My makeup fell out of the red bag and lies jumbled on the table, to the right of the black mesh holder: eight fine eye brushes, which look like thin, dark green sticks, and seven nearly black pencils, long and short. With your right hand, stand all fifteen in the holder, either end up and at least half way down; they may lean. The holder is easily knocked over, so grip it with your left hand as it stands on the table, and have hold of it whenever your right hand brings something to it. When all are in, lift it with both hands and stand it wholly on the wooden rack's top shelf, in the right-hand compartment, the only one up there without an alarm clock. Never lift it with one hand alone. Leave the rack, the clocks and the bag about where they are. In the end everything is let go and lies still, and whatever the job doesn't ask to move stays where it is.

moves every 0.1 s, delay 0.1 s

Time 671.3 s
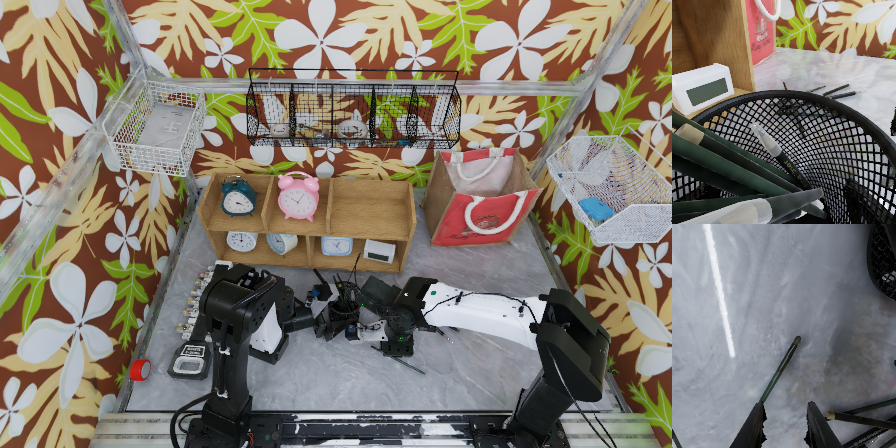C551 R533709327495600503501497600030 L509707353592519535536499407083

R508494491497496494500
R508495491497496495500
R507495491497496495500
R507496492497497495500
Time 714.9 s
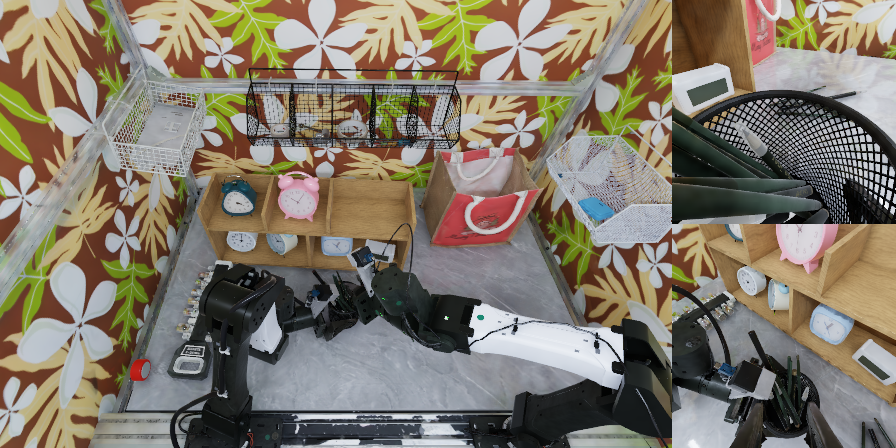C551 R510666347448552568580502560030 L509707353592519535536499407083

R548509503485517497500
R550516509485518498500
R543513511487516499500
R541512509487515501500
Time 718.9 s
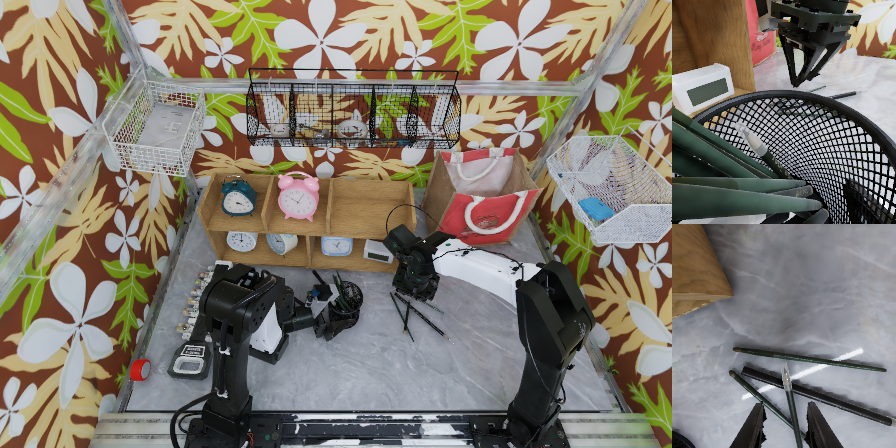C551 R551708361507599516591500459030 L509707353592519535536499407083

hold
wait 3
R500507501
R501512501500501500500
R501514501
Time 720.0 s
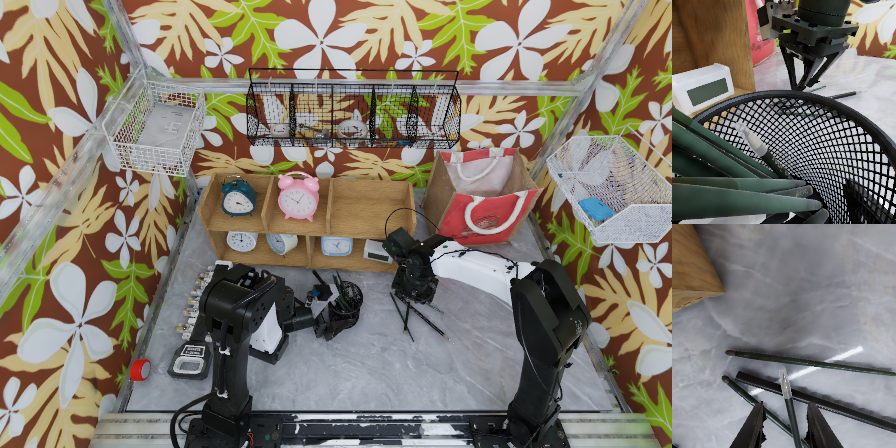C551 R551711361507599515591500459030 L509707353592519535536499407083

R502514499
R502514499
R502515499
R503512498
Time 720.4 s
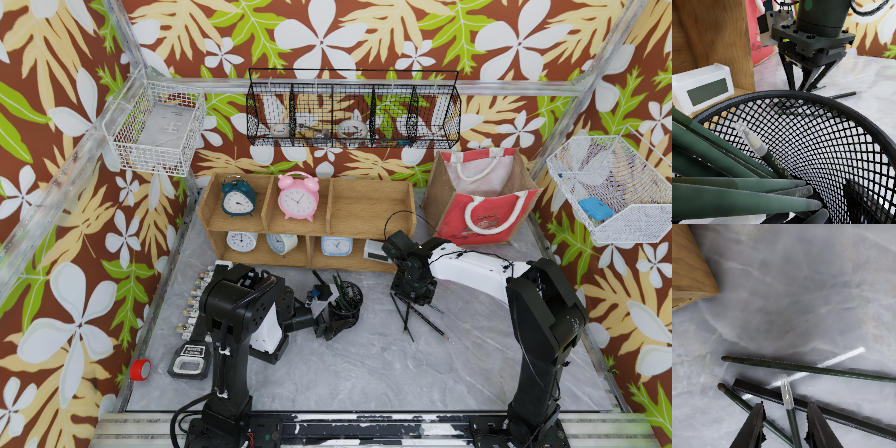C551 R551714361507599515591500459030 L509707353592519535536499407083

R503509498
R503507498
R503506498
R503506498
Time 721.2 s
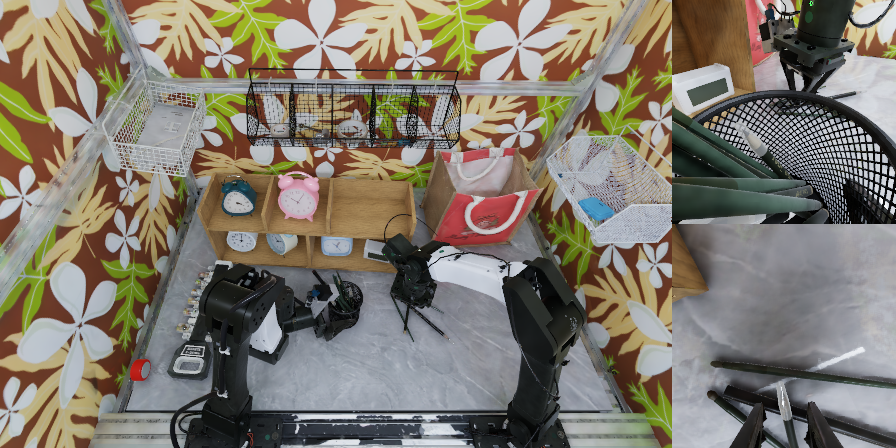C551 R551716361507599515591500459030 L509707353592519535536499407083

hold
hold
R501501500500500499480
R501501500500500499480
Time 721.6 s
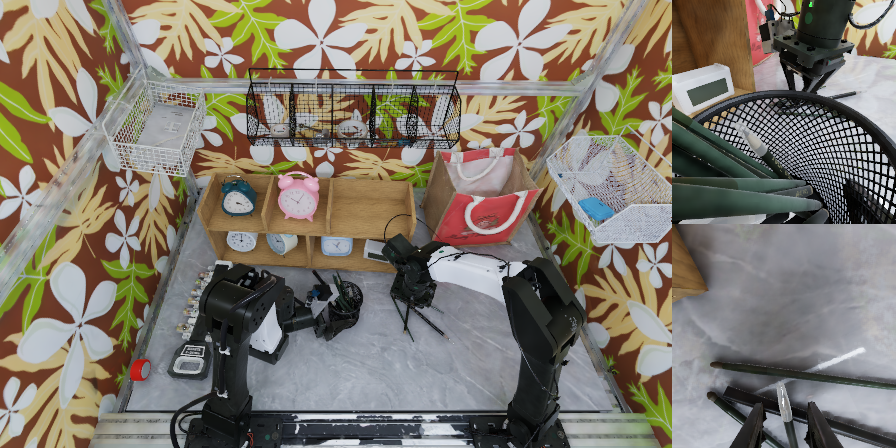C551 R551716361507599515591500459026 L509707353592519535536499407083

R501500500500500499488
hold
hold
hold
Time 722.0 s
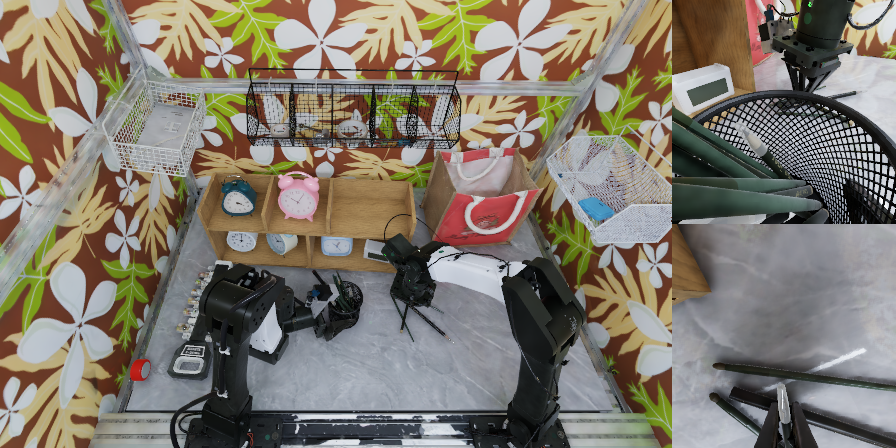C551 R551716361507599515591500459009 L509707353592519535536499407083

R501500499500500499492
R501500500500500499492
R502489499500500499495
R501478500500500499495
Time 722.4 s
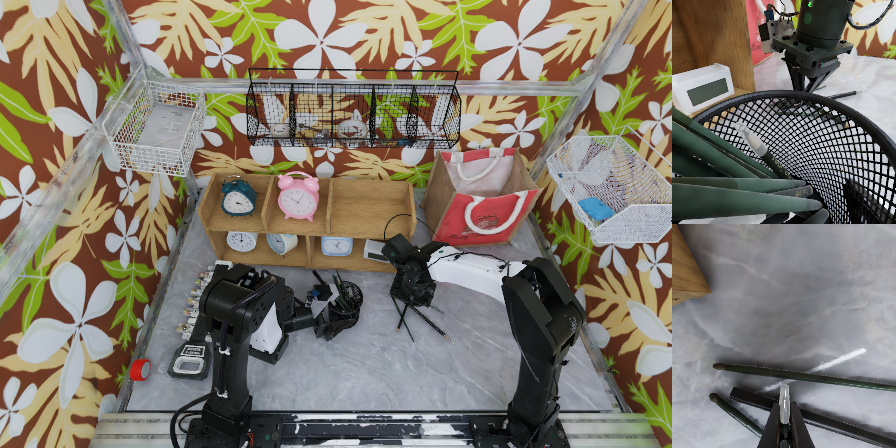C551 R551716361507599515591500459006 L509707353592519535536499407083

R501465500500500500495
R499452503
R499451503503500502495
R499452502503500502495
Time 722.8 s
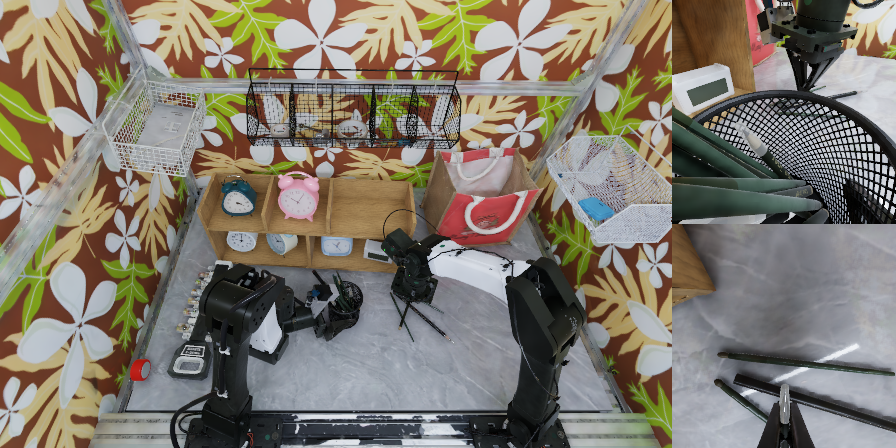C551 R551711361509599512591497459006 L509707353592519535536499407083

R500464500503500502495
R500475500
R500482500
R499483502503500502495
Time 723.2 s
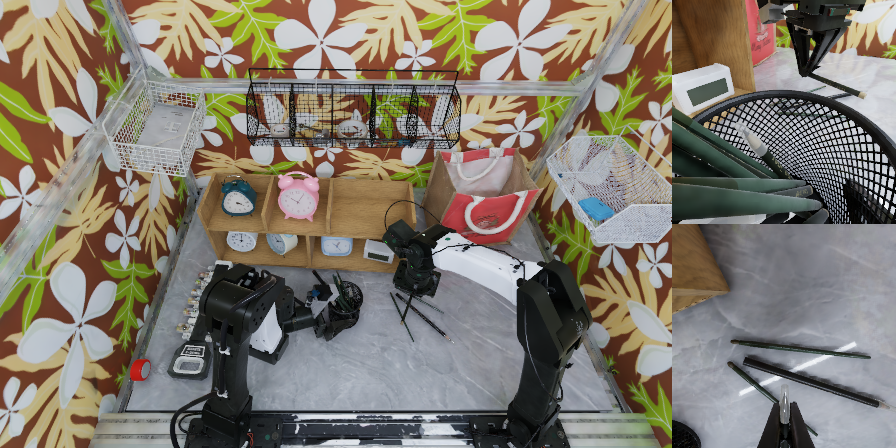C551 R551704360509599512591496459006 L509707353592519535536499407083

R498483504504500503495
R497484505504500503495
R497488504504500502495
R498494502
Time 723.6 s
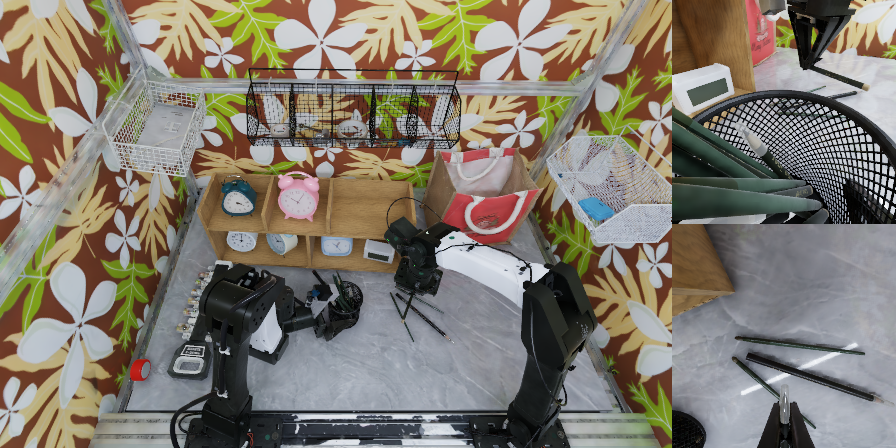C551 R551701361508599514591499459006 L509707353592519535536499407083

hold
hold
hold
hold
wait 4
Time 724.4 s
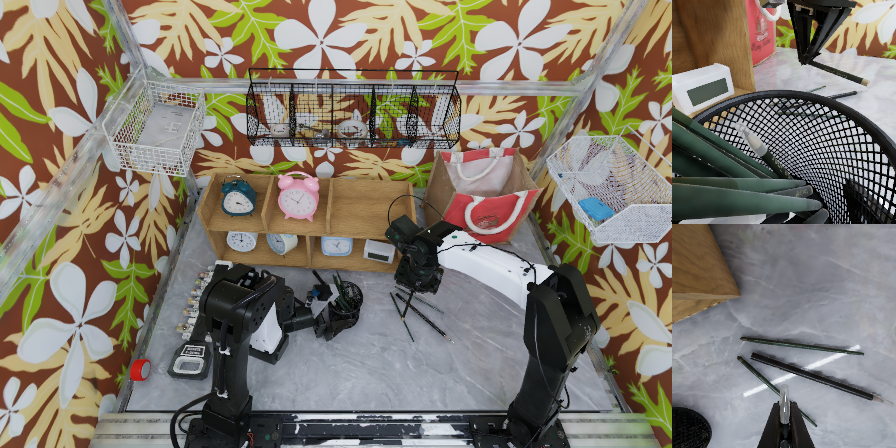C551 R551700361507599515591500458006 L509707353592519535536499407083

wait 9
R500487500503497500495
R500472500507494501495
R498454501513489502495
R496439500518486503495
R491443498521483502495
R486454497522482501495
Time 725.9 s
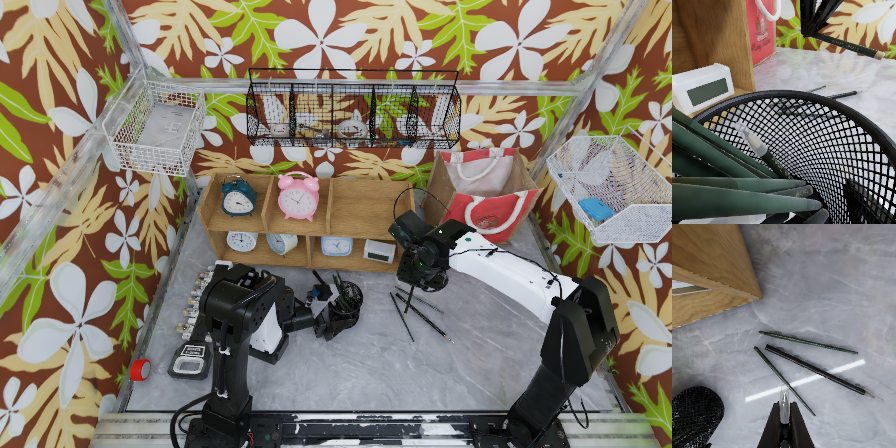C551 R550688361503596528594507467006 L509707353592519535536499407083

R482468496522482500495
R481477496522483500495
R478477498523483501495
R476473501524483502495
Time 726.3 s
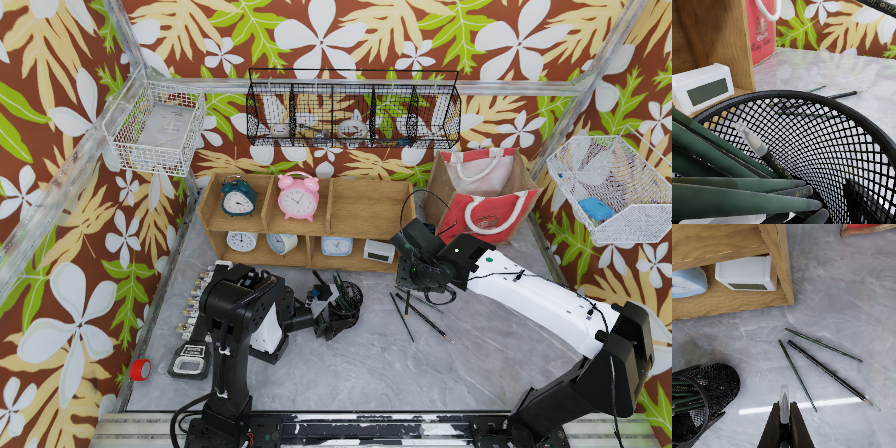C551 R544678356495589546598513487006 L509707353592519535536499407083

R474470502526483503495
R474469502526483504495
R474469501526483504495
R473467502526484504495
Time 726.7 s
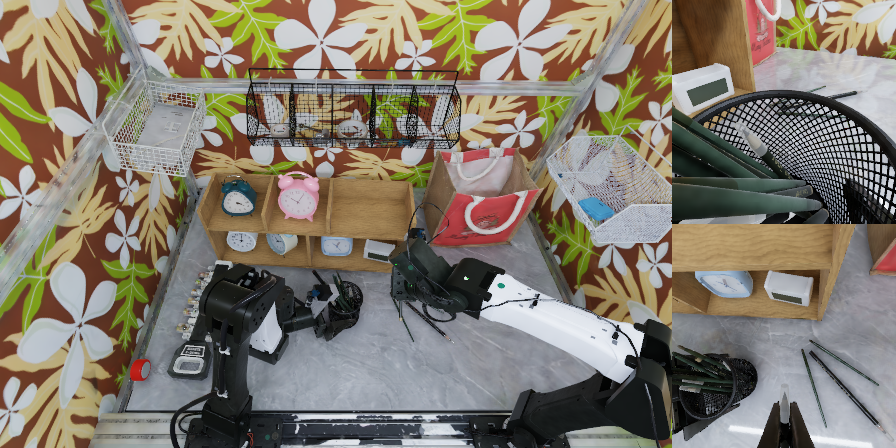C551 R537673353483577561599515508006 L509707353592519535536499407083

R472466502527484505495
R471465501527483505495
R471464500527483505495
R470461499528483506495
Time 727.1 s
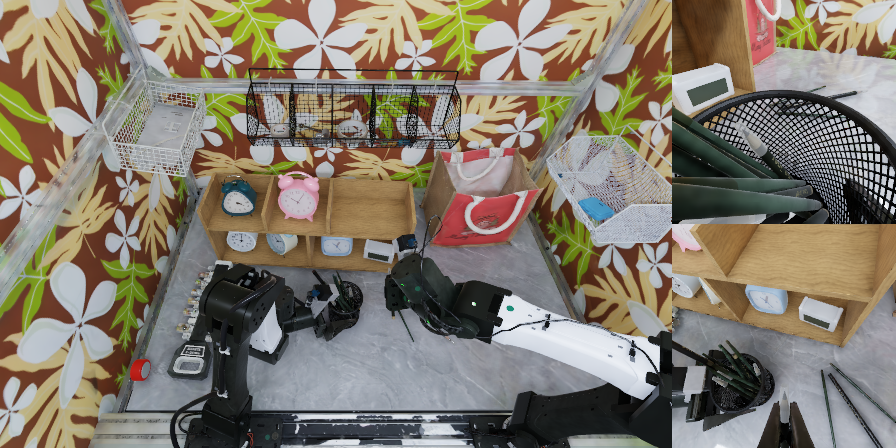C551 R530667351470562572595513529006 L509707353592519535536499407083

R469462500527483506495
R468464501527484506495
R462472509525485507495
R456480515524486507495
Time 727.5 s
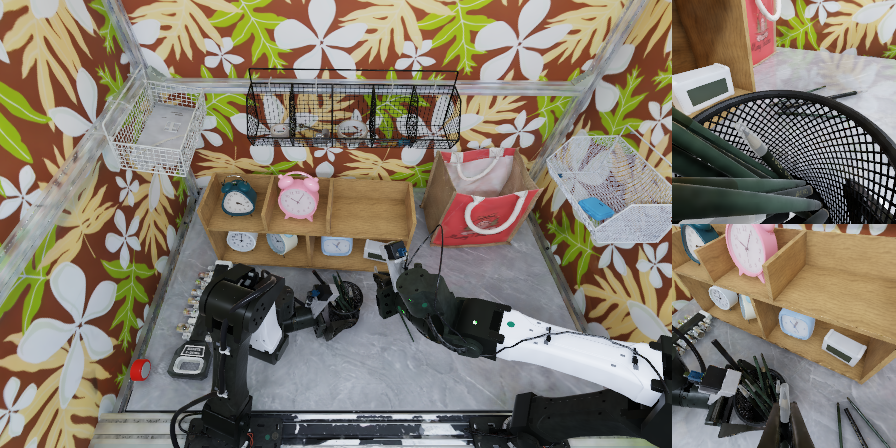C551 R521662350456545577588507546006 L509707353592519535536499407083

R464486515518489506495
R463496515515489505495
R464499517514490506495
R467499516512491506495
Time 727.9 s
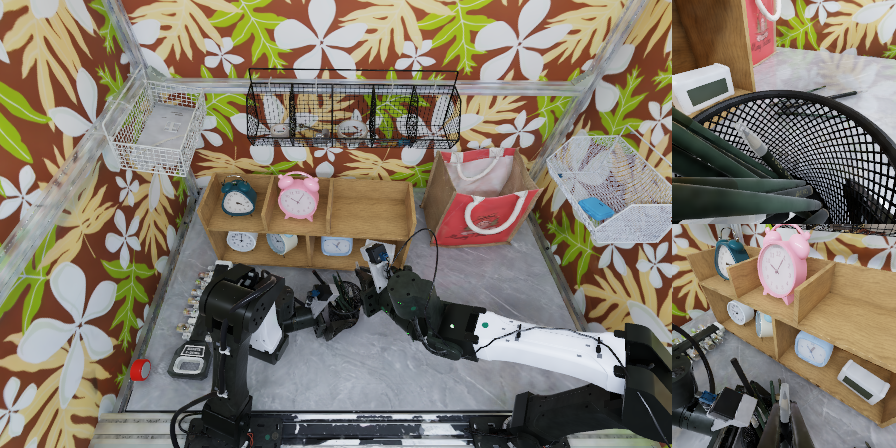C551 R511663353448533579583501555006 L509707353592519535536499407083

R475511512510492506495
R483517507509493506495
R489525503508495506495
R493529501506496506495
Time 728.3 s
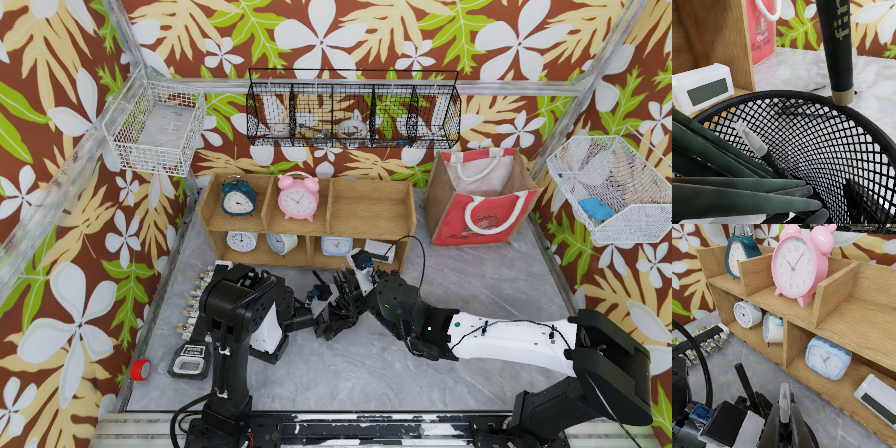C551 R505672356444529578580498559006 L509707353592519535536499407083

R495516500506497506495
R496513499506497507495
R497515499506497508495
R497513500505497507495
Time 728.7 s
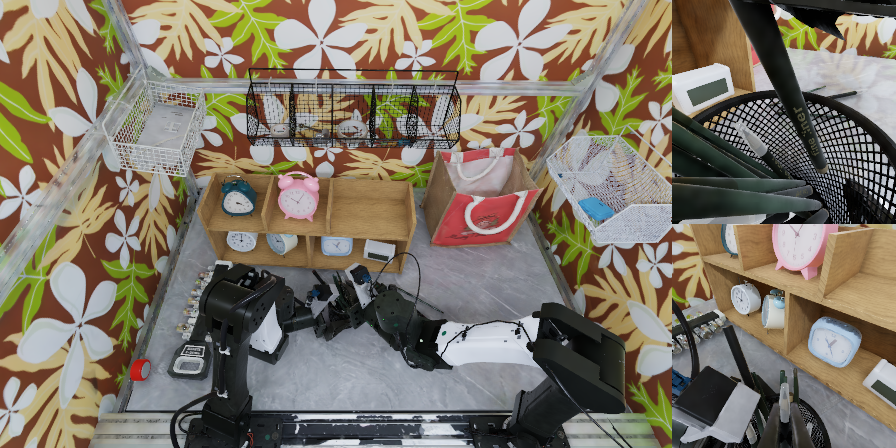C551 R506683356443527578580497560006 L509707353592519535536499407083

R497513499504497505495
R496505500504497506495
R496499500504497506495
R496498500504497505495
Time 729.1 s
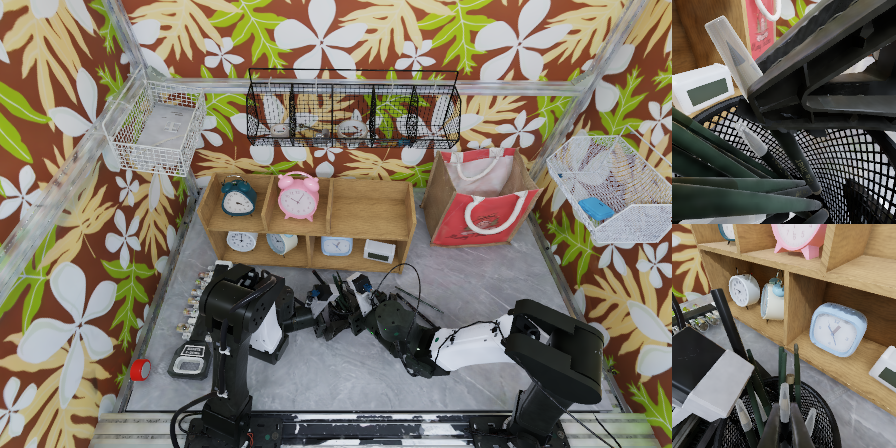C551 R506690355443526578580497560006 L509707353592519535536499407083

R496494500503497504515
R496493501503497504515
R496496500503497503512
R496496500502497503500
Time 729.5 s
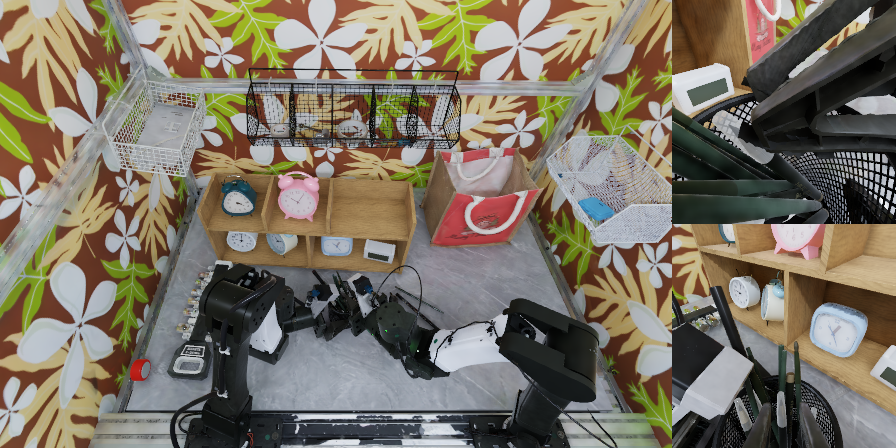C551 R506690355442524578580498560019 L509707353592519535536499407083

R497498500502498502500
R498499500
R505491493500499499500
R511484486498499498500
